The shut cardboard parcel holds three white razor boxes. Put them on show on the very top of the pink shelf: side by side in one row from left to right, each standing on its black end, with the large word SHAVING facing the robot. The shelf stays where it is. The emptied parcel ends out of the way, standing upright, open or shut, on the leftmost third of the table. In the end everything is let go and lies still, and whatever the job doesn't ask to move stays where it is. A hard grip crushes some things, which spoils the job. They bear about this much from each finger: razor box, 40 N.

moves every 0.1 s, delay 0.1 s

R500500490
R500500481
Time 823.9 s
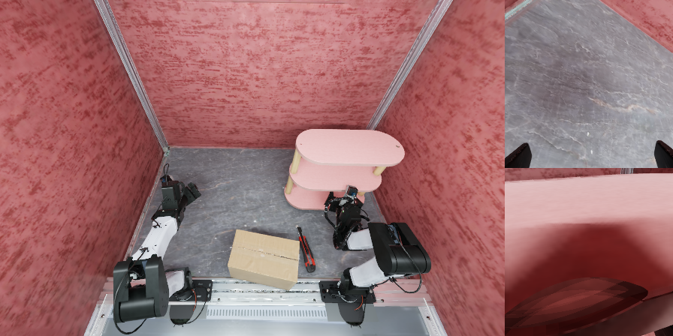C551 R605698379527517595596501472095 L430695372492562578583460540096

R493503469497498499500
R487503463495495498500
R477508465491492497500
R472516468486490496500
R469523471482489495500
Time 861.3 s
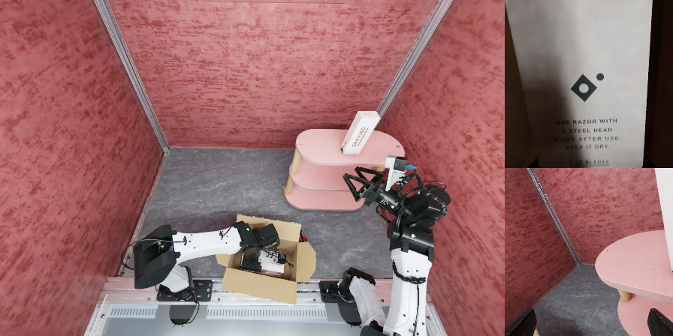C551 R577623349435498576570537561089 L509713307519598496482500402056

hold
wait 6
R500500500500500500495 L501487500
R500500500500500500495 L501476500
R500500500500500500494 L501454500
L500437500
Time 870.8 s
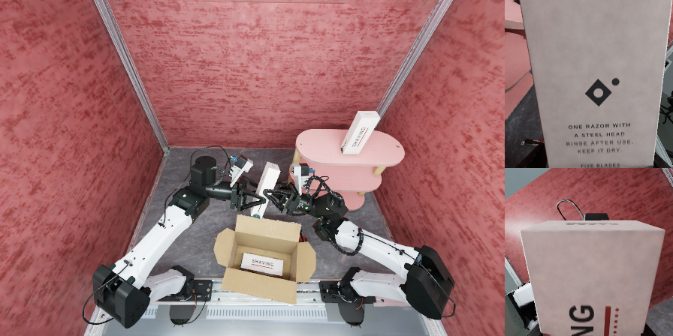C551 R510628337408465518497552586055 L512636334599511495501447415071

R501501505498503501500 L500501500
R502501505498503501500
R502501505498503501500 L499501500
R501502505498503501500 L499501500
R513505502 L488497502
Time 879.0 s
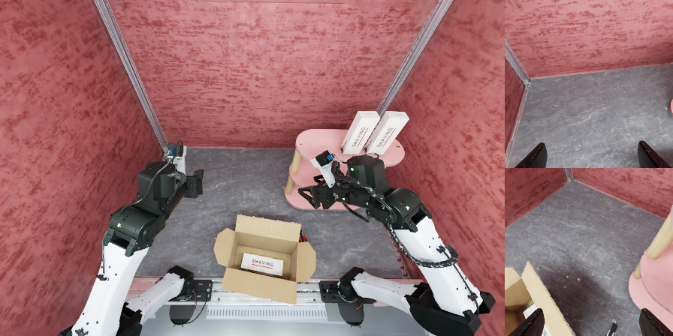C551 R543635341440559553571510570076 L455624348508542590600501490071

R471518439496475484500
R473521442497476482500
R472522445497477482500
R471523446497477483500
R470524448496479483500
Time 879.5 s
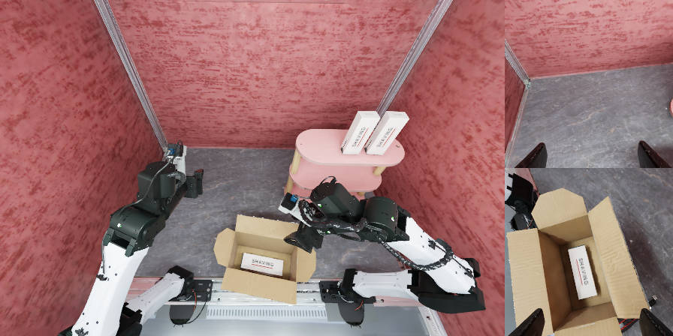C551 R529648310442580516536508593076 L455624348508542590600501490071

R467525449495479484500
R466531467496486482500
R465537484497492480500
R470533500499498482500
R474527506500501485500
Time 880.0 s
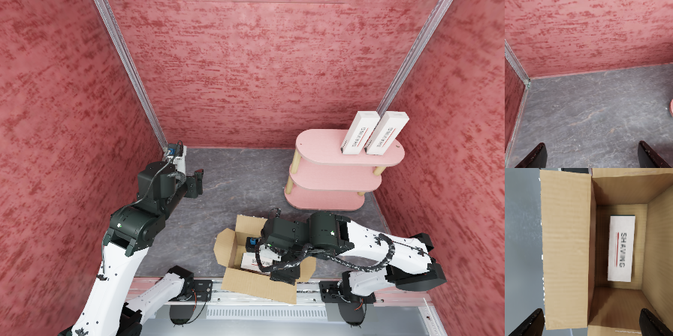C551 R518664291470595495513509599076 L455624348508542590600501490071

R483514507501501492500
R487505507502501496500
R492499507
R493496507503501502500
R494496506503501503500
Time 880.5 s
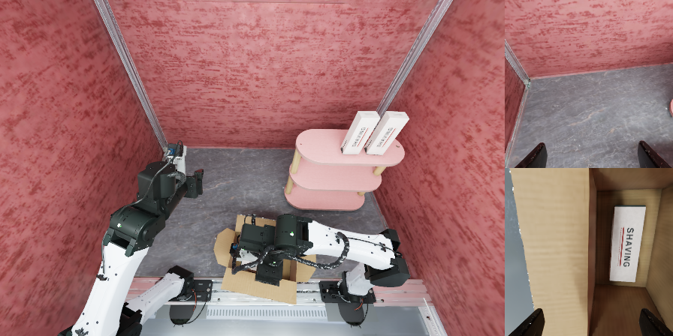C551 R513672291485599493514509599076 L455624348508542590600501490071

R493495506503501503500
R493495507503501503500
R493495507503501503500
R494496506503501503500
R495498505502501502500
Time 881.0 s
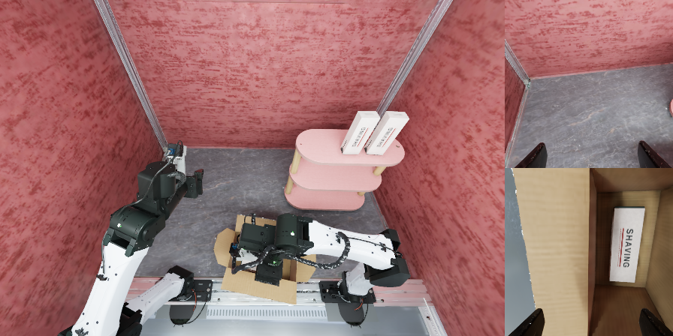C551 R513671292484598493514509599076 L455624348508542590600501490071

R496500504
R496499503
R496499503
R497499502
R498500501
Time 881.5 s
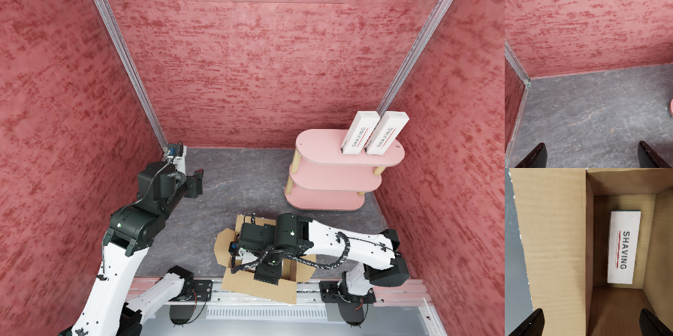C551 R512671292483598495514508599076 L455624348508542590600501490071

hold
hold
hold
hold
R499511496500500500495
R498522492500500500495
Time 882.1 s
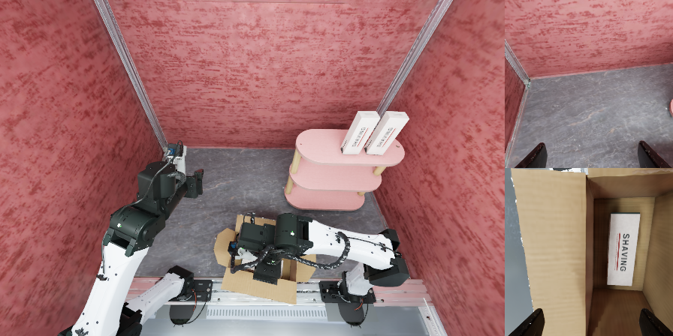C551 R511671292482598495515508599075 L455624348508542590600501490071

R498535490500501500491
R497537489500501502491
R495532492501500505491
R494528496501500506491
R494520498501500507491
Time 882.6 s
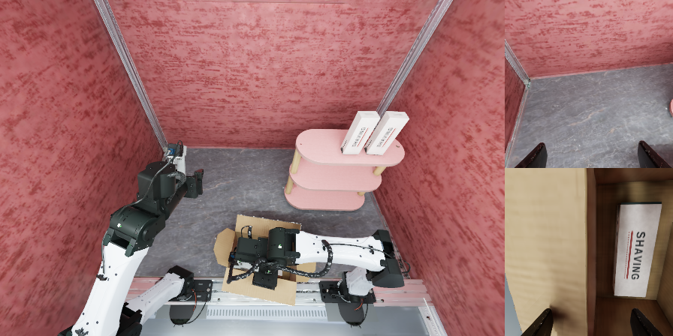C551 R512687290488599494516508598061 L455624348508542590600501490071

R494514499501500506491
R495503499501500506491
R497497498501499505491
R499494498501499504495
R502495498
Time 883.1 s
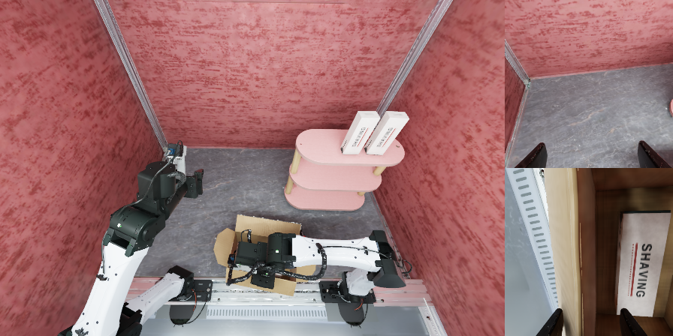C551 R510694290485599495517508598046 L455624348508542590600501490071

R503495497
R504495497
R504496497
R503498499
hold
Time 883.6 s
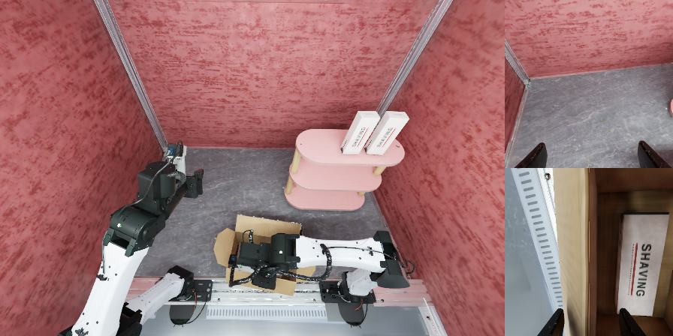C551 R510692290482598495516507598044 L455624348508542590600501490071

hold
R500501500500500499460
R500501500500500499460
R500501500500500499477
R500501501500500499494
